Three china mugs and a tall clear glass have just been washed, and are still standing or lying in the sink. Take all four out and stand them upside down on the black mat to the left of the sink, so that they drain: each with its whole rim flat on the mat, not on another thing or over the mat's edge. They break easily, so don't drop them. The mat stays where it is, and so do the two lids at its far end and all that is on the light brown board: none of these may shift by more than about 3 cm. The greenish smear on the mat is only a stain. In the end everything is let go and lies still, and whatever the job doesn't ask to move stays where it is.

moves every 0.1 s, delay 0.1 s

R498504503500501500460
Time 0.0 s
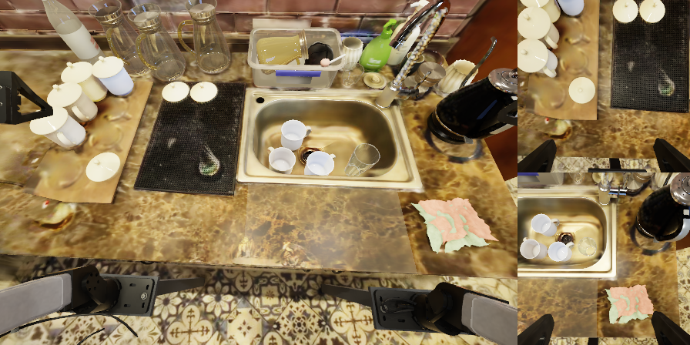C564 R604564306502587550600500496092 L407566313502589545600499497092

R497507506499502500460
R490518512498503501460
R484526518497503502479
R479533520495502502487
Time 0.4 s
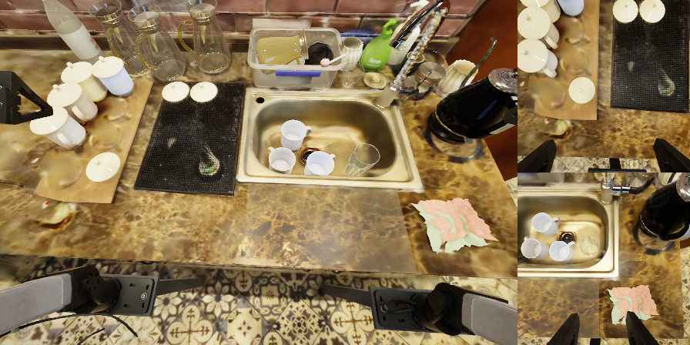C564 R602567308501588548600501496040 L407566313502589545600499497092

R479534521495502501500
R480532520496502501500
R480533519496501500500
R479533518496501500500
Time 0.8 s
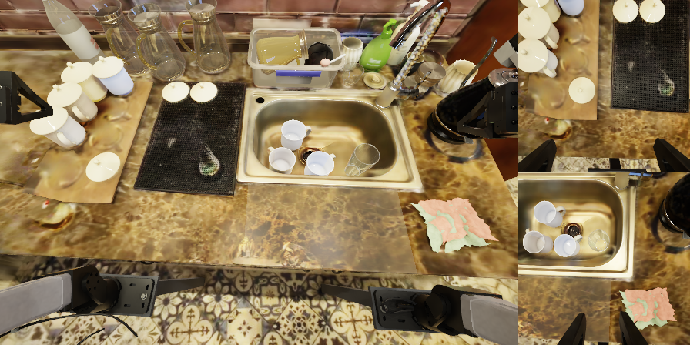C564 R592580313498592540600503499033 L407566313502589545600499497092

R477534517495500500500
R484525514496501499500
R484525513496501499500
R483528513495500499500
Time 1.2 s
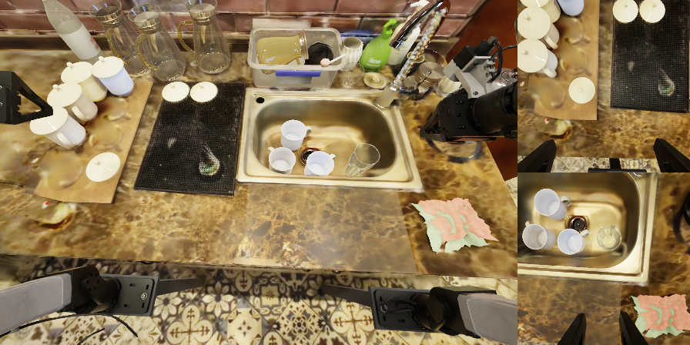C564 R586588316497594535600503501033 L407566313502589545600499497092

R478535513493499499500
R483529510494499499500
R483529510494499498500
R482529510494499498500
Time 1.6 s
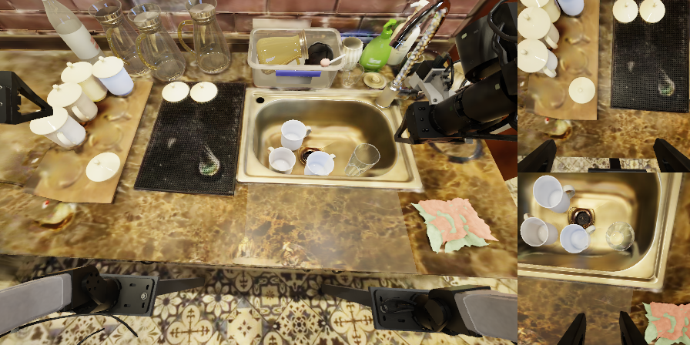C564 R579597319496596528600503504033 L407566313502589545600499497092

R477535511492498497500
R484528508493499498500
R483527509493498497500
R481525511494498497500
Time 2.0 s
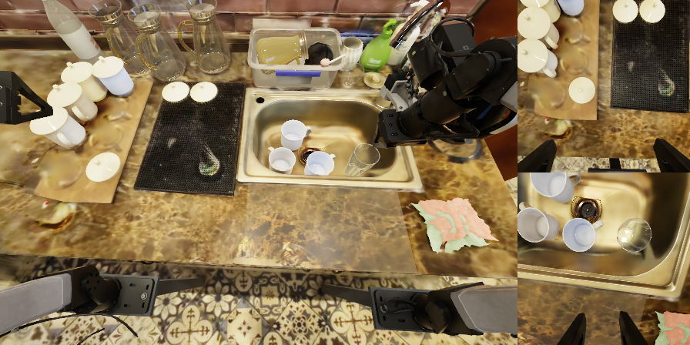C564 R572607322496598520600503507033 L407566313502589545600499497092

R478527512493497497500
R474525517494496497500
R473521521494496497500
R477515520496496497500
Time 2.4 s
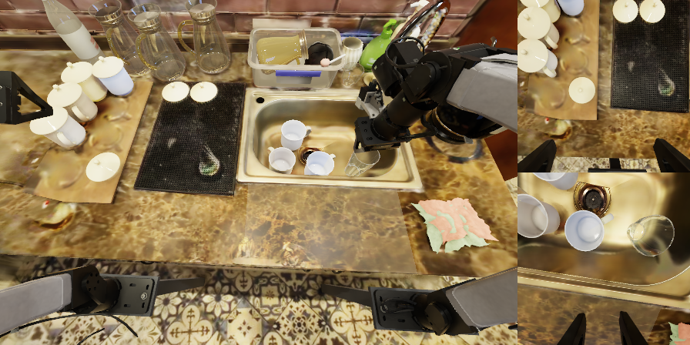C564 R564617326497599511599501513033 L407566313502589545600499497092

R476517518495496497500
R476519516493495496500
R478517515493496496500
R477521510490495495500
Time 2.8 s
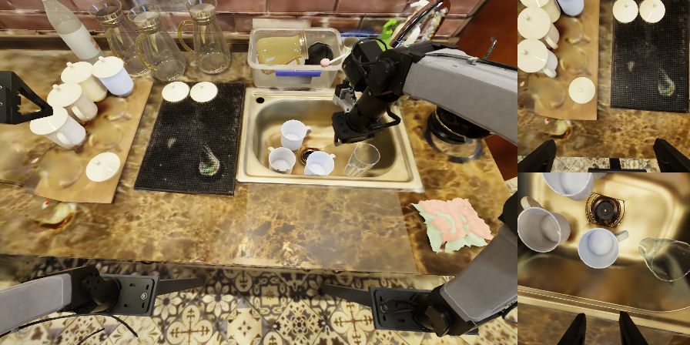C564 R556622334497599510598501518033 L407566313502589545600499497092

R479524505488494493500
R481522503488494493500
R481527499486493492500
R483530496484492491500
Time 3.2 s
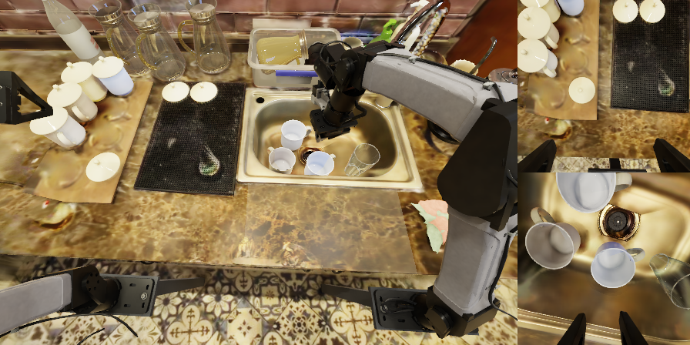C564 R546630341499600505597500524033 L407566313502589545600499497092

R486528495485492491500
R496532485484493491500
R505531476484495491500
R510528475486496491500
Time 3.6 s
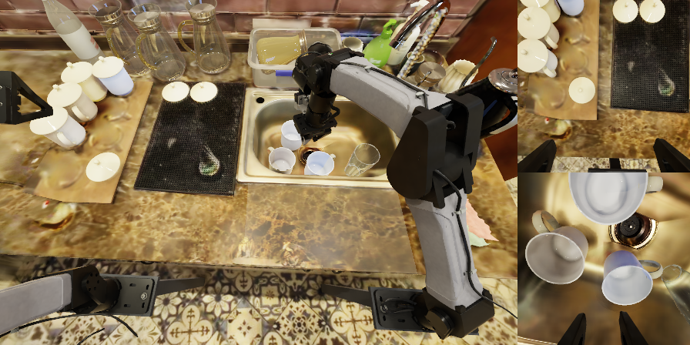C564 R539639344502600497596499529033 L407566313502589545600499497092

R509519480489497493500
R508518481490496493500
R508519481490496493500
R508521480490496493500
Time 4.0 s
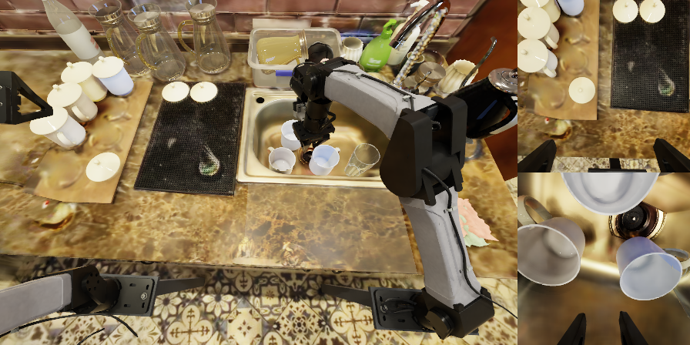C564 R540644342505600492595498530033 L407566313502589545600499497092

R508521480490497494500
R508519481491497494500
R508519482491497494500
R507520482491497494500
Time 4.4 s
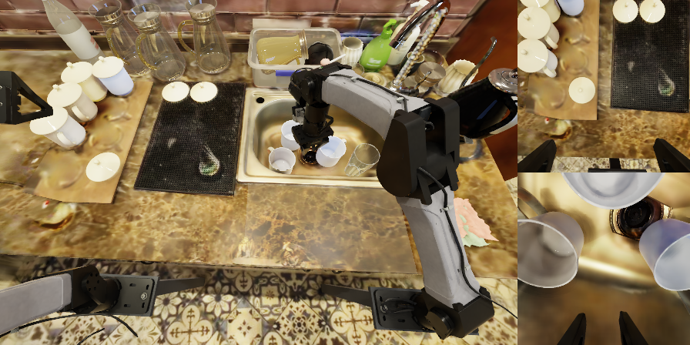C564 R540647340506599489595497531033 L407566313502589545600499497092

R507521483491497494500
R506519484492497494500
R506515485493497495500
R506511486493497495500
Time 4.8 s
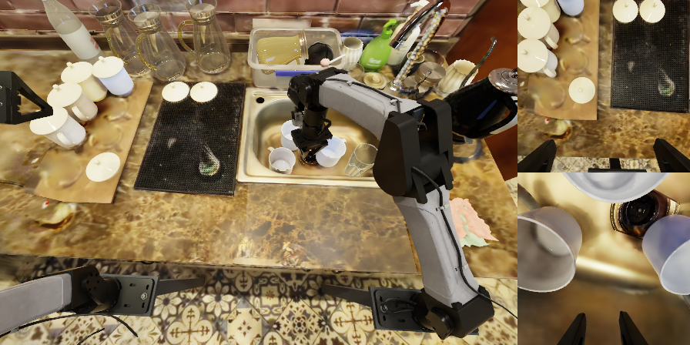C564 R541650339508599487595497532033 L407566313502589545600499497092

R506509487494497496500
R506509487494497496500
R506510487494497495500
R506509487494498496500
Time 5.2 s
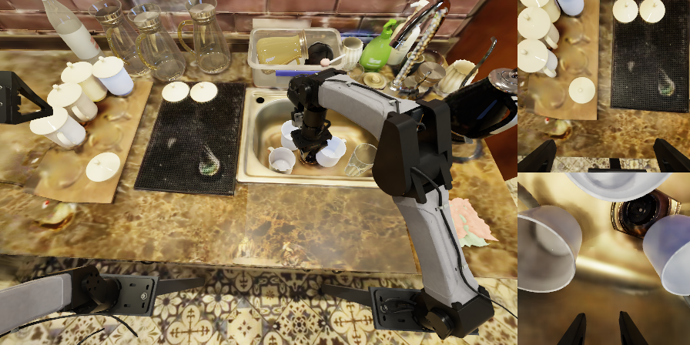C564 R541651339508599487595497532033 L407566313502589545600499497092

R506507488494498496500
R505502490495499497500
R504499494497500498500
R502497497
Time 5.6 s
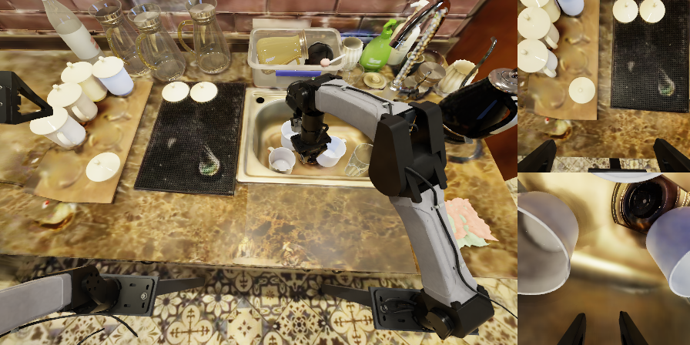C564 R542653336512598483594495534033 L407566313502589545600499497092

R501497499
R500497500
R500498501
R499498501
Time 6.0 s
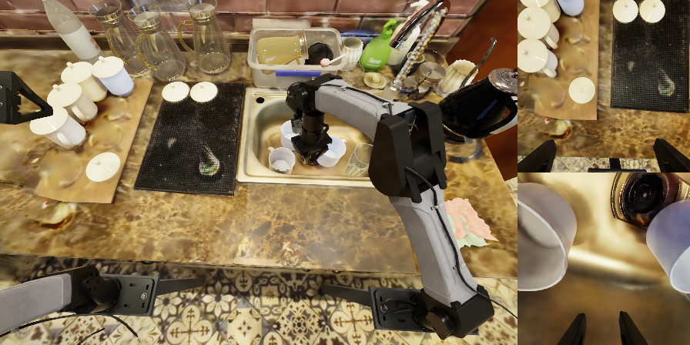C564 R542653335513597481594495535033 L407566313502589545600499497092

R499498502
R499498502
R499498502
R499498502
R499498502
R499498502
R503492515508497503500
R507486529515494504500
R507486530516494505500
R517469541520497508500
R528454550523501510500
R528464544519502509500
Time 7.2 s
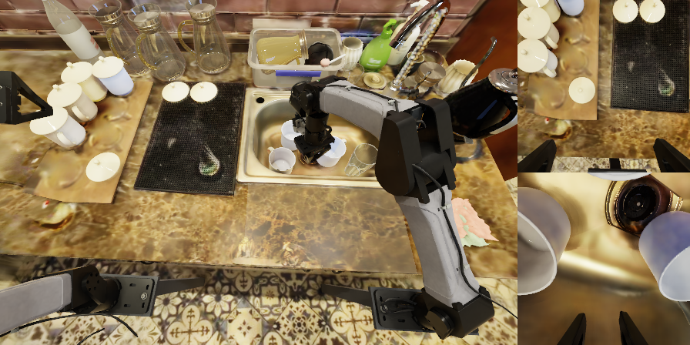C564 R546653338511599487592494538033 L407566313502589545600499497092

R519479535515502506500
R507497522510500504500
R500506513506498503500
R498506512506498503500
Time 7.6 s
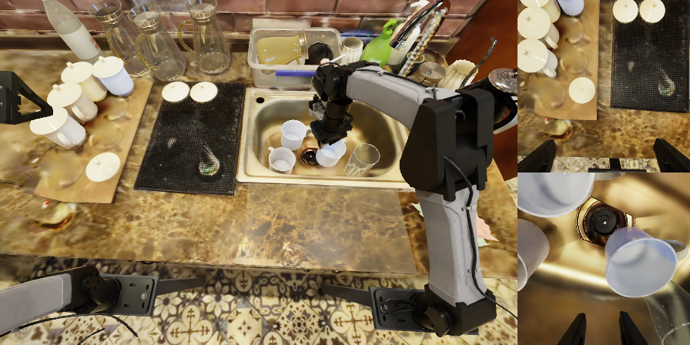C564 R554648346507600496594495533033 L407566313502589545600499497092

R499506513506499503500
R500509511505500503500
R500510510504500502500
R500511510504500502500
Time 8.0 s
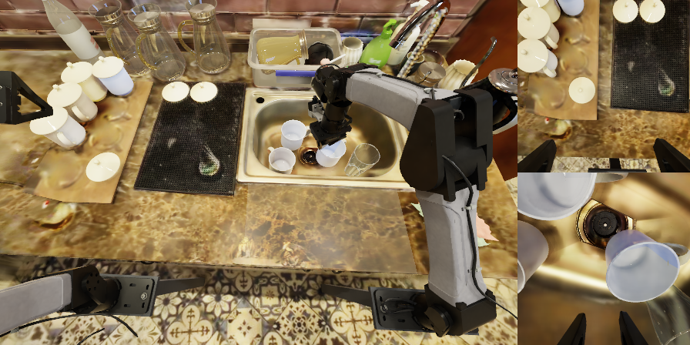C564 R554649347506600498594495534033 L407566313502589545600499497092

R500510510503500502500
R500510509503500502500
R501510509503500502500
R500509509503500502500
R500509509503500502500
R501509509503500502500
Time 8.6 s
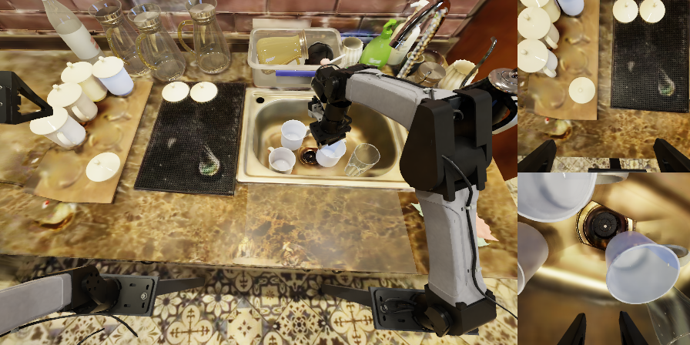C564 R554649347506600498594495534033 L407566313502589545600499497092

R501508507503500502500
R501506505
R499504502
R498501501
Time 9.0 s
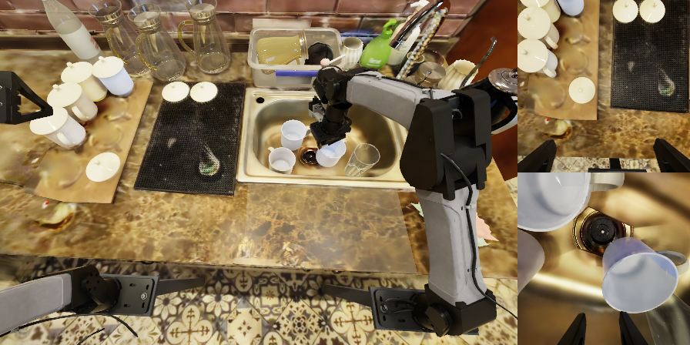C564 R555651349505600501594495534033 L407566313502589545600499497092

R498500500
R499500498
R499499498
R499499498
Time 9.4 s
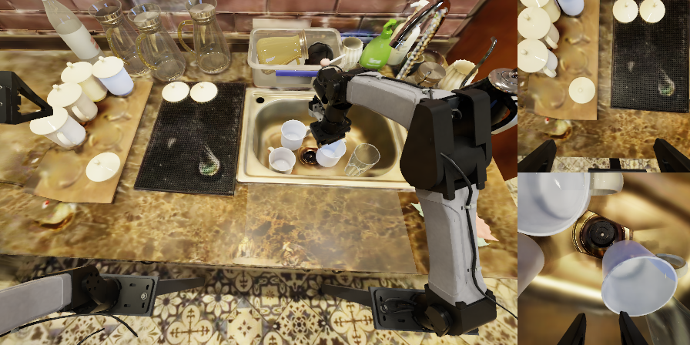C564 R555652350505600501594495534033 L407566313502589545600499497092

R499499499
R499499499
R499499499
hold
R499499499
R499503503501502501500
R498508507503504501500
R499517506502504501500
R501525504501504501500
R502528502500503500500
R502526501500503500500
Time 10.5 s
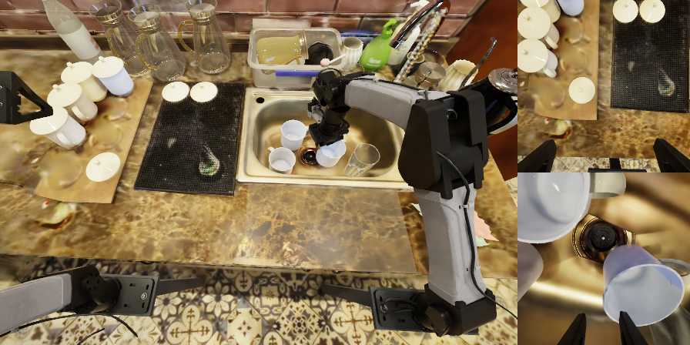C564 R554657350504600501594495533033 L407566313502589545600499497092

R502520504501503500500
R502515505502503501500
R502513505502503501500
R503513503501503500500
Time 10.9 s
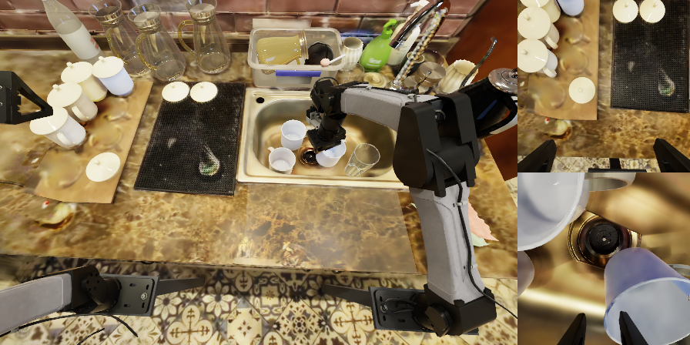C564 R554662350504600501594495533033 L407566313502589545600499497092

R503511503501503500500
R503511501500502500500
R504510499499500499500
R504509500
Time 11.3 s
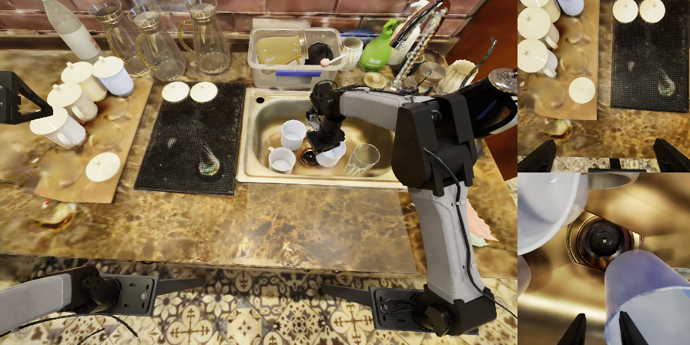C564 R554663350504600502594495533033 L407566313502589545600499497092

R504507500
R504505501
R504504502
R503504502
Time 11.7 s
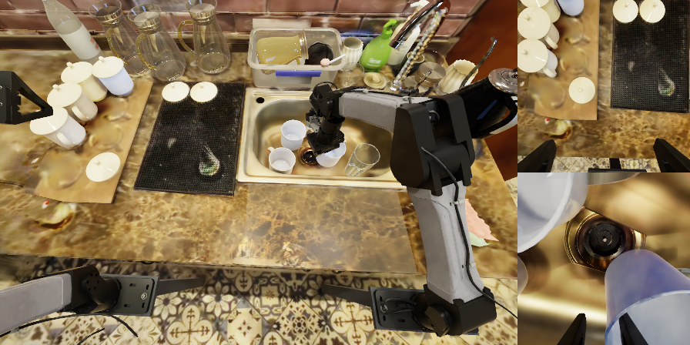C564 R554665349505600501594495533033 L407566313502589545600499497092

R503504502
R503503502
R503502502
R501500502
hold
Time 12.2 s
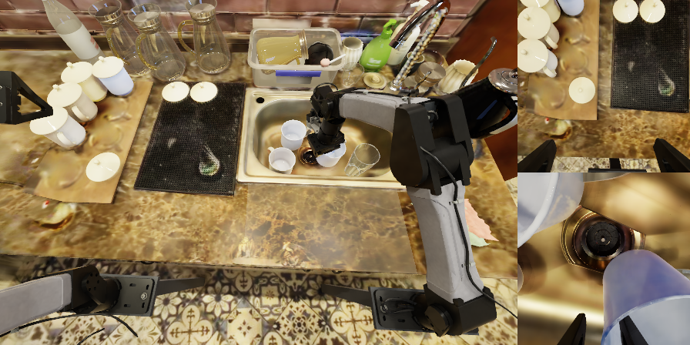C564 R555666349505600500594495533033 L407566313502589545600499497092

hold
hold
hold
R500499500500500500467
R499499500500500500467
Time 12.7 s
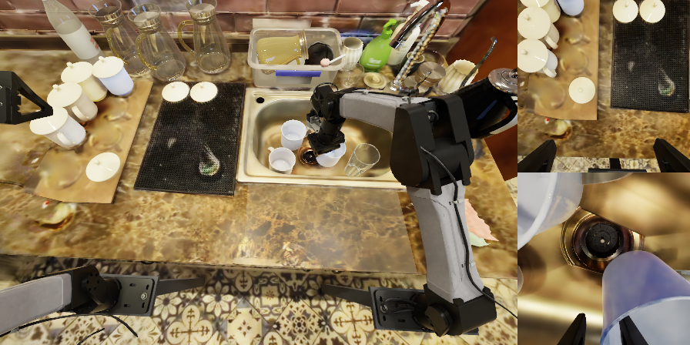C564 R555666350505600501594495533023 L407566313502589545600499497092

R500499500500500500487
R500499500500500500492
R500499500500500500492
R500499500500500500492
R501494497499500500492 L503501503500498498500
R502489493497500499492 L506502507501496497500
R499475495499500501492 L515507513500495494500
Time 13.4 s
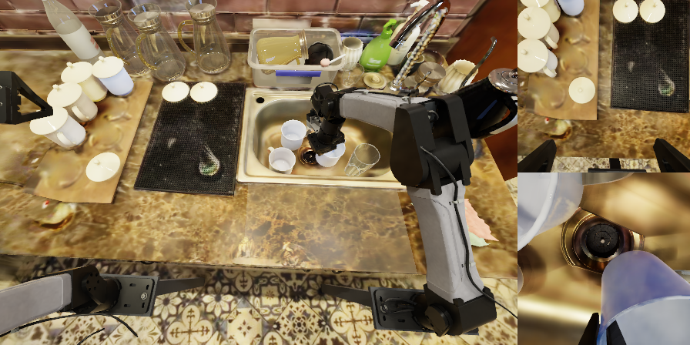C564 R555666350504600501594496533008 L407566313502589545600499498092

R497461497501500502492 L524512518499495491500
R491448498504501504492 L529517521497495489500
R486434501508501506492 L530518522496494487500
R482425506512502508492 L530516521496495487500
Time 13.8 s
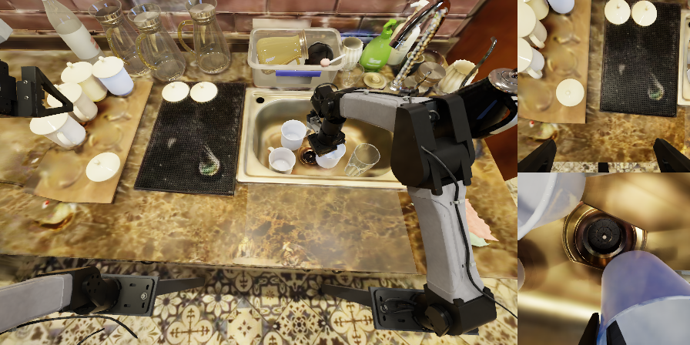C564 R555663348503600499594497533008 L414569318507590543600491501092

R476420509516503509492 L533515520496496486500
R470423507517503510492 L536515519495497485500
R465429505518502511492 L538516518494498484500
R471443507516502510492 L530512514495498486500
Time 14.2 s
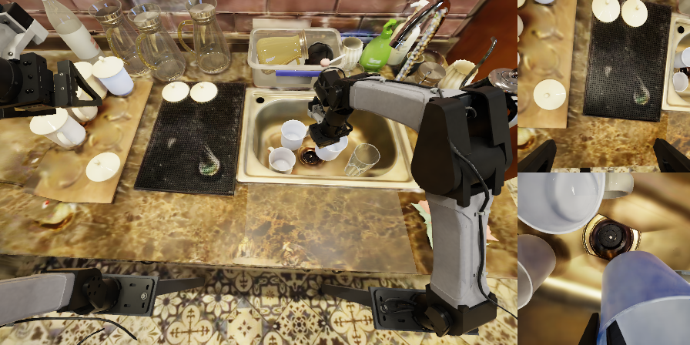C564 R550648347498600508595499532008 L423574324515591539598481505092

R469443510518503511492 L529511513495499486500
R467441511519503512492 L530509512495499486500
R462435511522503513492 L534511514493500485500
R466437513521503512492 L530508512495500487500
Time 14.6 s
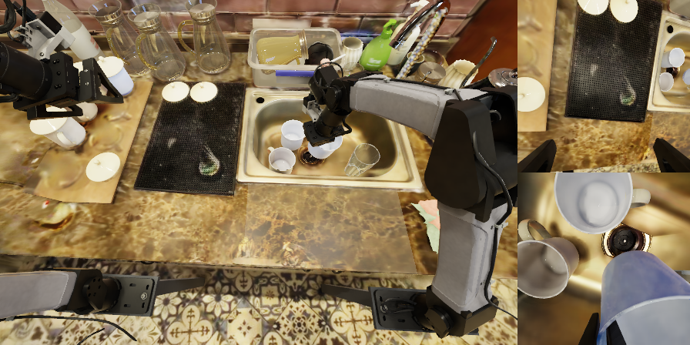C564 R544643345493599514595502531008 L428578327522591535596474508092

R463435514523502514492 L529505512495500487500
R461435513524503516492 L529501513496499486500
R459434510525503517492 L532502514495500484500
R465439512522502515492 L527501511496500487500
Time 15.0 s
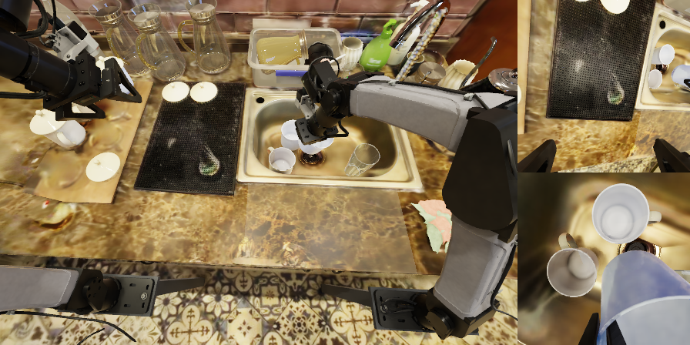C564 R534635343485596526595506532008 L436582330531591528593464511092

R461436514524502517492 L527502510495500487500
R460433515526503519492 L529500511494500486500
R459433512526503519492 L530500513494500485500
R466436514523502517492 L524500509495500487500
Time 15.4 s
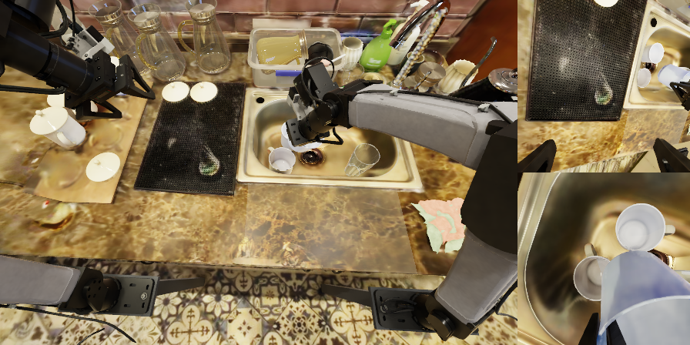C564 R526630342478592534594510533008 L440584333538589524590458514092

R462432515526502519492 L525501507494500487500
R461429514528503521492 L528500508493500485500
R468433514525503519492 L525499508495500487500
R474435517522503516492 L520499504496501490500
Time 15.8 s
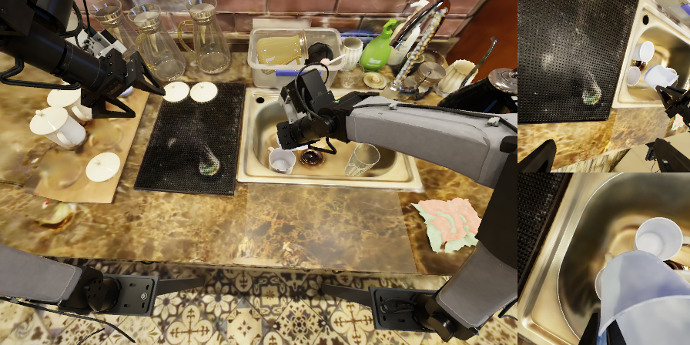C564 R517626339469585543592516535008 L446586336547586519585450519092

R477434521522503516492 L517496502497501491500
R470430515526504519492 L522498505495501488500
R474433514524504518492 L520499505495501489500
R465426510528503522492 L525502508493500486500
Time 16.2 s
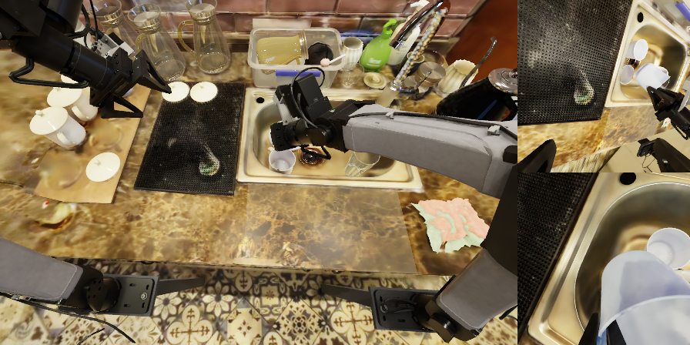C564 R512625338465580548592519535008 L448587338551584517582446521092

R470427514525503520492 L521500505494500489500
R478429518523503518492 L518496504496501491500
R485431521521504516492 L514494501498501493500
R489433520520504514492 L512493500499501494500
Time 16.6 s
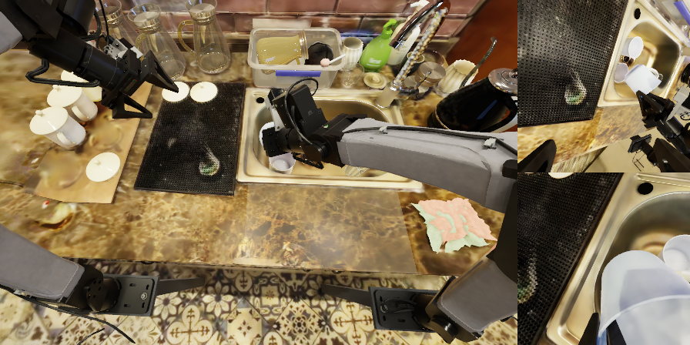C564 R507622337460575553590522538008 L451588339555582514579443524092

R480431513523504518492 L517497502496501490500
R471428508526503522492 L523500505493501486500
R472431507524502521492 L521501505493501488500
R467432506524501523492 L522502505492501487500
